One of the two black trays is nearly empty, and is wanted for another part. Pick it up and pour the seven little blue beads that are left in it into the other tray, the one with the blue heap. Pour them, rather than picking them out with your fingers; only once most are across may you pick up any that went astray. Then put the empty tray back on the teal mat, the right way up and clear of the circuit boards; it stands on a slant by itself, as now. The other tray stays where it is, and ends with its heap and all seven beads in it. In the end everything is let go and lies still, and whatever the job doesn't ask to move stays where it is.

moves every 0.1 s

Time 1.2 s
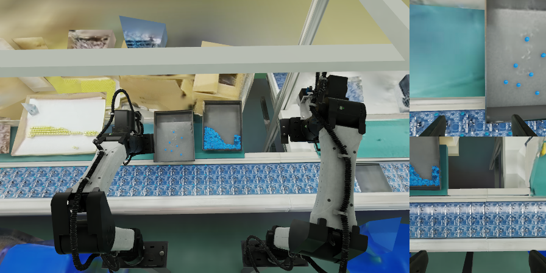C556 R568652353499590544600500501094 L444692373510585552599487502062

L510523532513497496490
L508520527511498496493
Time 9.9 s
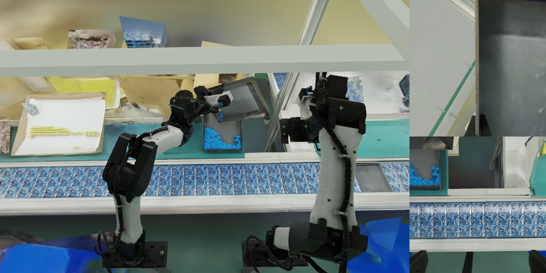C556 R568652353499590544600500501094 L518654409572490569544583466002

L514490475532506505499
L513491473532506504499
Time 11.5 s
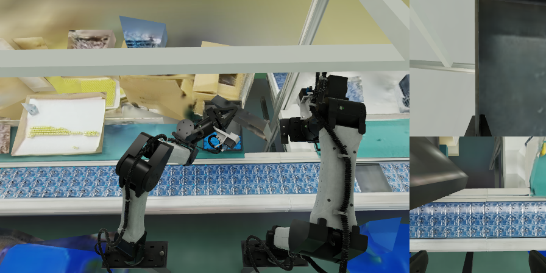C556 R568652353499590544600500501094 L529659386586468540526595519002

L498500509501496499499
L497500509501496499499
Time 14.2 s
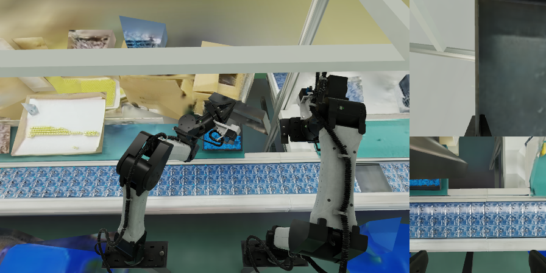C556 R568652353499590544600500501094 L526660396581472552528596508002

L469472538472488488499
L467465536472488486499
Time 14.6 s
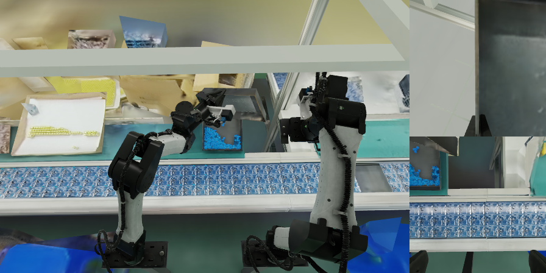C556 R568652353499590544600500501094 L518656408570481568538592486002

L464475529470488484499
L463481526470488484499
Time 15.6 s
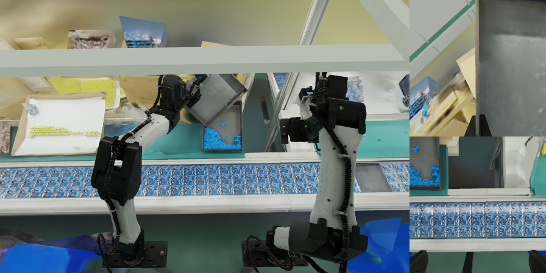C556 R568652353499590544600500501094 L491662422539526588573550453002

L459495485474484482499
L459496482474484482499
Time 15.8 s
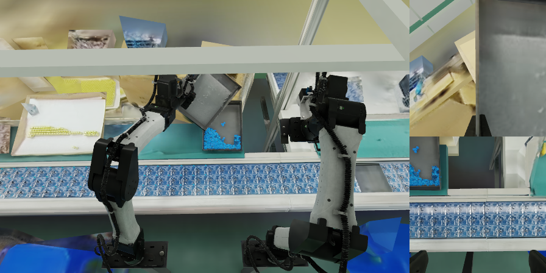C556 R568652353499590544600500501094 L484665421533536587579539453002

L459497477475483482499
L460498474476483482499
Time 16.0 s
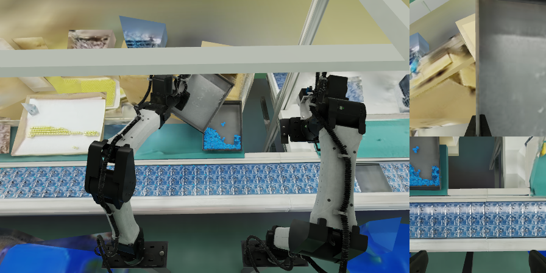C556 R568652353499590544600500501094 L478667419528546584586528457002

L461500469476482482499
L462501466476482482499
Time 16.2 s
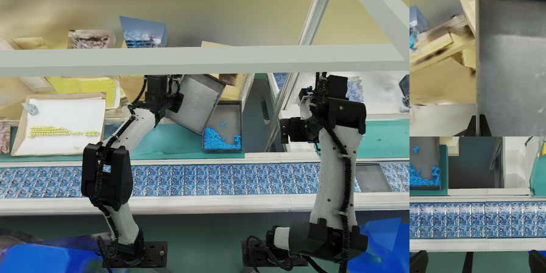C556 R568652353499590544600500501094 L471671416523555580591517462002

L465507461476482481499
L468512457475482481499
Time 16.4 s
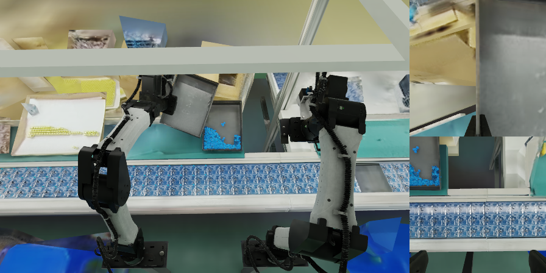C556 R568652353499590544600500501094 L465674412518564575595507470002

L474517455476484481499
L478524452475485480499
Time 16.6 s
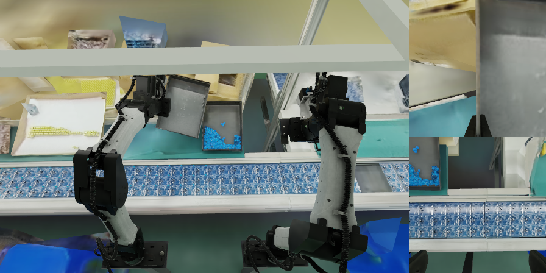C556 R568652353499590544600500501094 L459676407515570570598499480002

L482528455478487481499
L485528459481488483499
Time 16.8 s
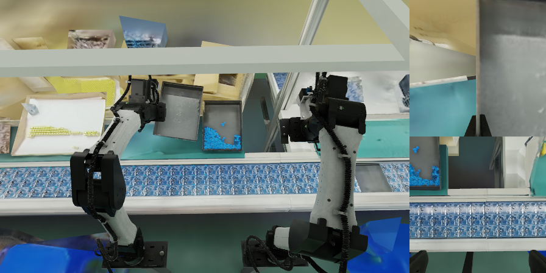C556 R568652353499590544600500501094 L455682402514576563599491489002

L492529472488491485499
L498530484494494487499
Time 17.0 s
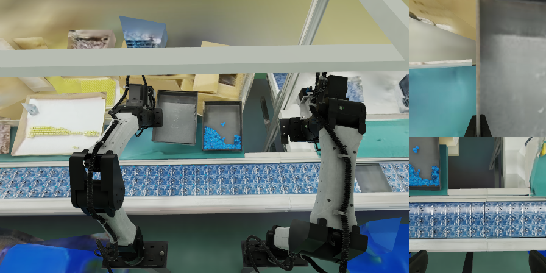C556 R568652353499590544600500501094 L452688398513580558599487495002

L504533488497498490499
L508534492499501492499
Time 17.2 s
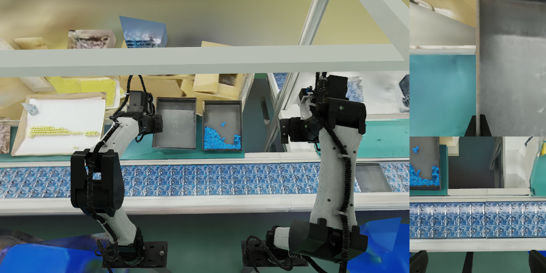C556 R568652353499590544600500501094 L452695396513582556599486498002

L509521496500502493499
L509511499501502493499
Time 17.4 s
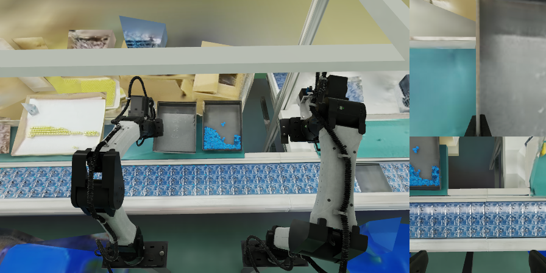C556 R568652353499590544600500501094 L451698395513582555599486498002

L509499503503502495499
L508494503504502497499
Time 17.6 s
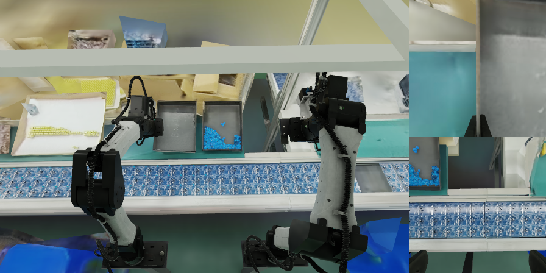C556 R568652353499590544600500501094 L452698396513581557599486498002

L508496500502502497499
L506497499502502497499
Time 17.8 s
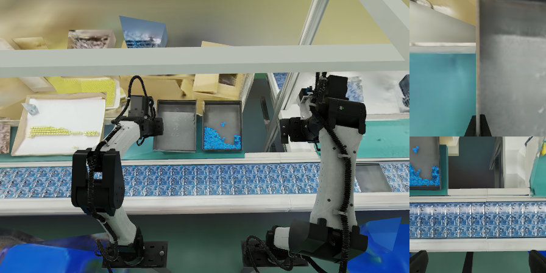C556 R568652353499590544600500501094 L451697396513581557599486498002

L506498498501502497499
L506498498501502497499
L506498498501502497499
L506498498501502496499
L506498498501502496499
L506498498501502496499
L507498498501502496499
L506498498501502497499
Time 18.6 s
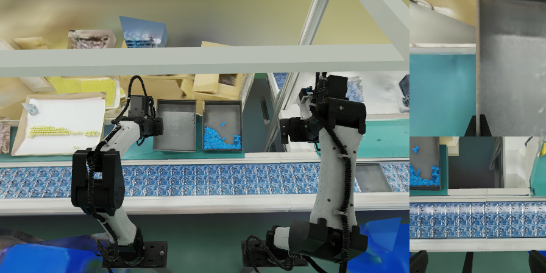C556 R568652353499590544600500501094 L451697396513581557599486498002

L506498498501502497499
L506498497501502497499
L506498497501502497499
L515499500503504493499
L523500502506505490499
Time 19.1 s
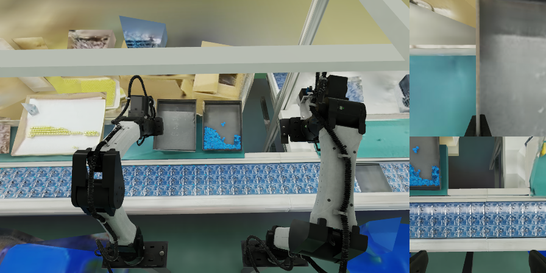C556 R568652353499590544600500501094 L452697397513580558599486497002

L525504502506506490499
L526507501506506490499
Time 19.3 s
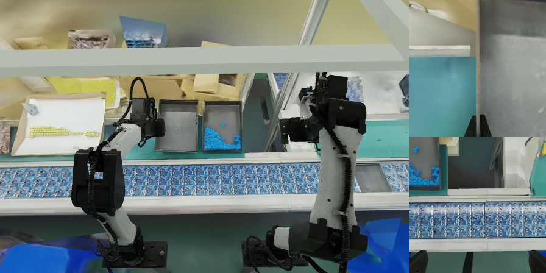C556 R568652353499590544600500501094 L453698397515579560599484496002

L520510502504504491499
L516515502503503492499
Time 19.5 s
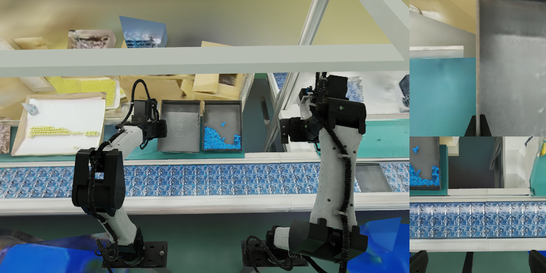C556 R568652353499590544600500501094 L456700397518577562598483493002

L513520500502503493499
L511526498500503494499
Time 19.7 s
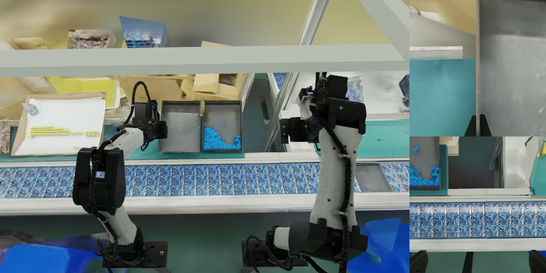C556 R568652353499590544600500501094 L456703398518576562598482493002

L511526496499502494499
L511523496499502495499
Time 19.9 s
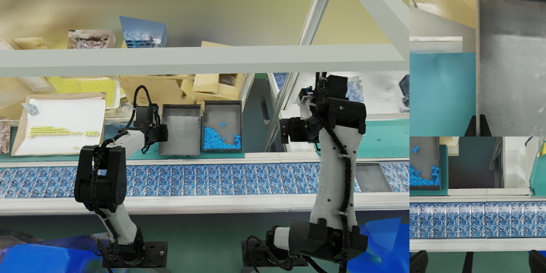C556 R568652353499590544600500501094 L456706397518577561598482493002

L506526491496501497499
L502531487493500500499
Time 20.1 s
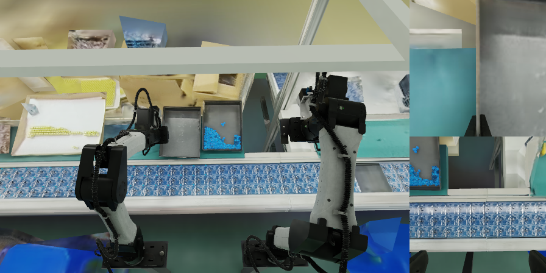C556 R568652353499590544600500501094 L456709397518577561598482493002

L501526488493500500499
L502524488494500500499
